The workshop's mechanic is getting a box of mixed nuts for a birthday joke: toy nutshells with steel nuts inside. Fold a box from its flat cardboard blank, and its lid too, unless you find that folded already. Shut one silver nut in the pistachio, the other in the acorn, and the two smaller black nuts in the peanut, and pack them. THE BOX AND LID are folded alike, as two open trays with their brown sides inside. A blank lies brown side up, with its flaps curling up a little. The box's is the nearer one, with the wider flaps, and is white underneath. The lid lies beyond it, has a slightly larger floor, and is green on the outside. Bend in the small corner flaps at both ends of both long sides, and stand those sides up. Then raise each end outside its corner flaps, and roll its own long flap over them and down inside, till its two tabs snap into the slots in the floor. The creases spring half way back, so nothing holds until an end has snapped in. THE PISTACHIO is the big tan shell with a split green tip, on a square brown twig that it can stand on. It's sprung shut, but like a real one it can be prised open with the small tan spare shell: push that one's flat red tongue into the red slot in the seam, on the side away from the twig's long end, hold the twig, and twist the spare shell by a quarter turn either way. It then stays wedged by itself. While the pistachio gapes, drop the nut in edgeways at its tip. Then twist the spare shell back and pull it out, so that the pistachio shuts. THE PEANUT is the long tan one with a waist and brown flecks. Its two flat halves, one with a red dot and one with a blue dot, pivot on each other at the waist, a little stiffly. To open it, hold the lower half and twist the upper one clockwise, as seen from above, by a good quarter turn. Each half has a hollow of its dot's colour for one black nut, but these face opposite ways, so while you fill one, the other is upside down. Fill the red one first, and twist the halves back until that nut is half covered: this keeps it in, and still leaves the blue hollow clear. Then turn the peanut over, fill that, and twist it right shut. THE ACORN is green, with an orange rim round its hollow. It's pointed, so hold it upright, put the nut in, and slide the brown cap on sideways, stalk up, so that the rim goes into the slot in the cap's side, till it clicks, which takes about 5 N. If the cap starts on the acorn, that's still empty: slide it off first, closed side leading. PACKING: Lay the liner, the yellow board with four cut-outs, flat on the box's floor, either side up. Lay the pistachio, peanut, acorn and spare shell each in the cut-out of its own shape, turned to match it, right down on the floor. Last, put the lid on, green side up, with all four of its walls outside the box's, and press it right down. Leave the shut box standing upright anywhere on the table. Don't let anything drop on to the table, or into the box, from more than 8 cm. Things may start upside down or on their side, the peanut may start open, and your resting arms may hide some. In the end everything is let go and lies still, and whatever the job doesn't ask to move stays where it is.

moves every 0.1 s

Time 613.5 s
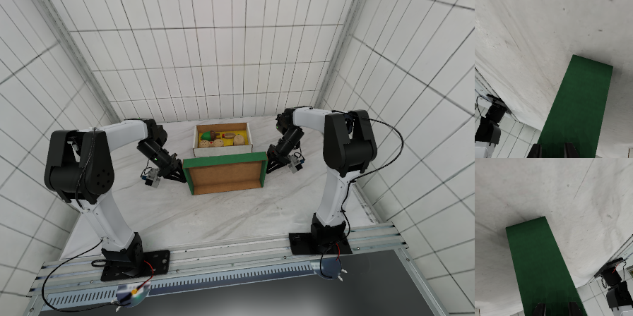C549 R525647363452579463509462408016 L450649346558578478488535593015

R488498503501499505500 L512502513504501496500
R488498503501499505500 L512502513504501496500
R488498502501499505500 L512503513504501496500
R488498503501499505500 L512503513504501496500
R489498502500499505500 L512502513504501496500
R489498502500499505500 L512502513504501496500
R489498502501499505500 L512502513504501496500
R489498502501499505500 L512502513504501496500
R489498502501499505500 L512502513504501496500
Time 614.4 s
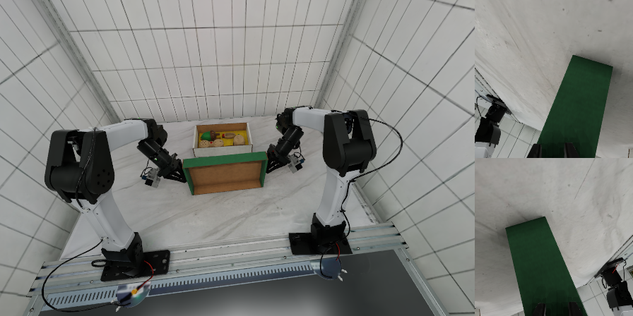C549 R525647363452579462509462408016 L450649347558578478488535593015

R489498501501499505500 L512502512504501496500
R489498501501499505500 L512502512504501496500
R489498501501499505500 L512502512504501496500
R488486506507499505500 L512491514510501496500
R488475510513499506500 L511480516517500497500
R487464514519499506500 L511470518523500497500
R487454516523499507500 L511461519527501496500
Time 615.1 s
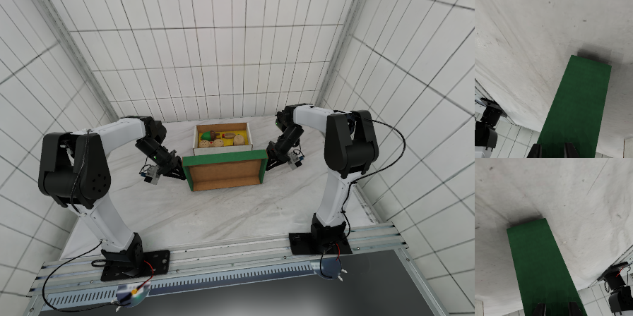C549 R524644365453583470511472405016 L450645349556582487487524596015

R487451520525499508500 L510463524528501496500
R487455524525500508500 L510470530527502496500
R486462529526499508500 L509476537528502497500
R485466533527499507500 L509476542529503497500
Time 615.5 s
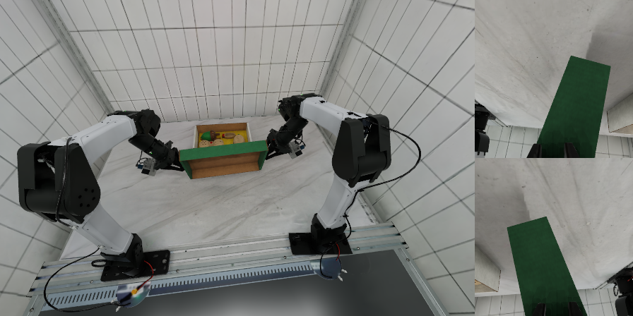C549 R523634371451586488512493401016 L449639354554584504486504599015

R485467538528499507500 L508475547531503497500
R485468541529498507500 L507474551533503497500
R484469543530498508500 L507475553534504497500
R483469543531497508500 L506475555535504497500
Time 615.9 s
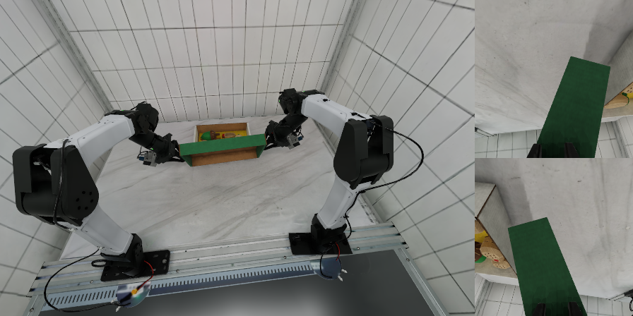C549 R522631381450586506512514402016 L447637365552583522486483598015

R483474543530497508500 L506481555534505497500
R483479542529497508500 L506486554533505497500
R483484542528496507500 L506490554532505498500
R484487541527496506500 L506492554531506498500
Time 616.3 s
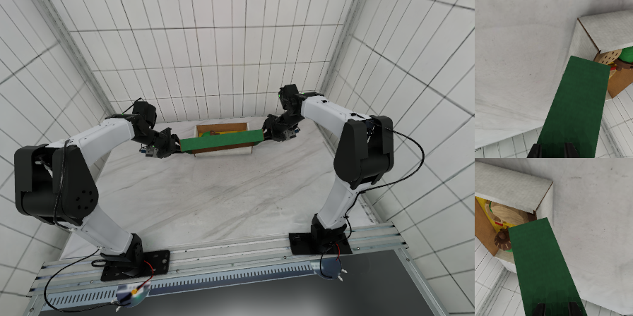C549 R520630391448582525511535407016 L445638376551577539486462592015

R484488542527496506500 L506494556531506499500
R484491543527496506500 L506495556531506499500
R484495544526496505500 L506495555530506499500
R484496545525496505500 L506493555530506500500
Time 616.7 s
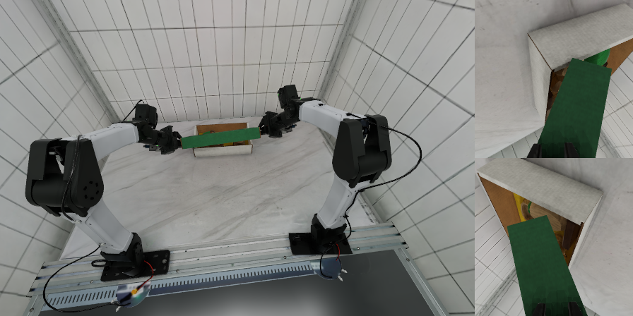C549 R518631401446575539511552416016 L443642389550569552486447583015

R485495545525496505500 L507492554530506500500
R485494544525496505500 L507491553530506500500
R486494543524496505500 L508490551530506500500
R486493542524496504500 L508489550529507500500
